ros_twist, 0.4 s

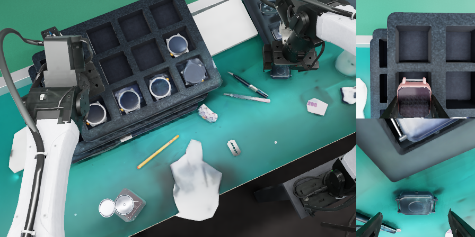R 323 -329 36, -2 0 -100, -41 -91 1, 88. L 447 164 174, 57 -3 -82, 0 -100 3, 40. Camera 100 77 851, 25 -11 -96, -41 -91 0

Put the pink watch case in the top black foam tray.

right_twist: {linear: {x: -0.003, y: -0.002, z: -0.025}, angular: {x: 0.00, y: 0.00, z: 0.00}}
right_gripper: {position: 0.087}
left_twist: {linear: {x: 0.001, y: -0.002, z: -0.038}, angular: {x: 0.03, y: 0.07, z: 0.00}}
left_gripper: {position: 0.034}
